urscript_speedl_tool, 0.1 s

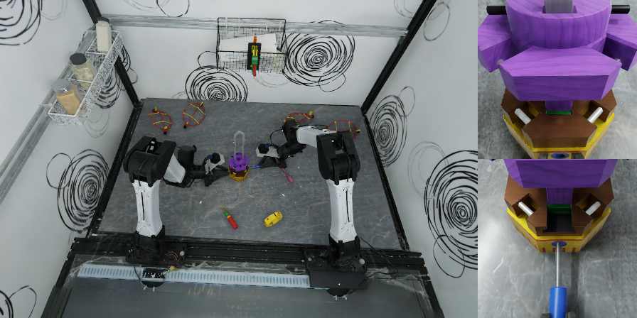R 107 903 564, -74 64 -18, -23 1 97, 11. L -43 904 530, 92 34 21, 22 0 -97, 16. Camera 930, 1 84 55, 100 -1 0

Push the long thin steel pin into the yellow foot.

speedl(in_tool([0.022, -0.002, 0.027, 0.00, 0.00, 0.00]), a=5) # right
rq_move(255) # right
speedl(in_tool([0.000, 0.000, 0.000, 0.00, 0.00, 0.00]), a=5) # left
rq_move(211) # left
